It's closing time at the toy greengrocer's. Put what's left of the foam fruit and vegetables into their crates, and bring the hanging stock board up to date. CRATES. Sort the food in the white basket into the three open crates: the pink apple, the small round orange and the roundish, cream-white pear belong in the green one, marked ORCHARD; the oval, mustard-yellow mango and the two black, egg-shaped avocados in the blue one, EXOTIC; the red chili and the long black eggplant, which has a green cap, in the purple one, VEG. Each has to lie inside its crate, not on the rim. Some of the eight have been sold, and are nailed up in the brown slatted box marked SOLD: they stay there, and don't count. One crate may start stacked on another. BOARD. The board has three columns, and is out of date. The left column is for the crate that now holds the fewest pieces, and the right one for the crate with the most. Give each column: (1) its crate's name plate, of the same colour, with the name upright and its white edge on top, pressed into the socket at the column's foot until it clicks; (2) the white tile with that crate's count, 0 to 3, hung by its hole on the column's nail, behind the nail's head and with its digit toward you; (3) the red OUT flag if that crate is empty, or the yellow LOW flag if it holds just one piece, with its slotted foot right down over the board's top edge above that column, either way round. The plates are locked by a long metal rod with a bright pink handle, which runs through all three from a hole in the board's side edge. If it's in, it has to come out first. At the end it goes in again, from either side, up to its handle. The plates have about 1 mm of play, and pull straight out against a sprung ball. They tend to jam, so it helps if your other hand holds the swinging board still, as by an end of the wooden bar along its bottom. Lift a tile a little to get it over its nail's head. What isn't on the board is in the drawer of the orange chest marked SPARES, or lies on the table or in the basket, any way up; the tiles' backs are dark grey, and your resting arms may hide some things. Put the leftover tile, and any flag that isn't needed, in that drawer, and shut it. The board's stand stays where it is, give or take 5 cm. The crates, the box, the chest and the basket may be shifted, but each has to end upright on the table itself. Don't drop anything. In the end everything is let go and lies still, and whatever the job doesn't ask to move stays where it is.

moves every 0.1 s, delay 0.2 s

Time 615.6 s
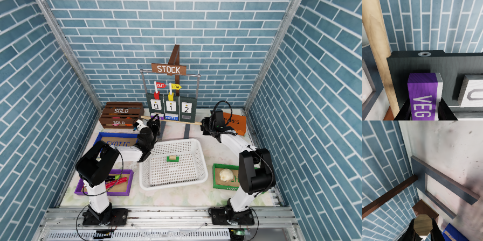C550 R531681400468563570488571431018 L465666400513497599501400497033

R500502498 L497498484
R500502498 L496497484
R500502498 L496493486
R500502498 L496491489
R500502498 L497490491
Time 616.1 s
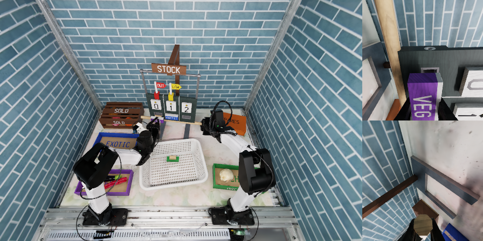C550 R531681400468563570488571431018 L465668396513499599502400499033

R500502498 L497492492
R500502498 L497492493
R500502498 L497492493
R500502499 L497492493
R500502499 L498492494
R500502499 L499495496
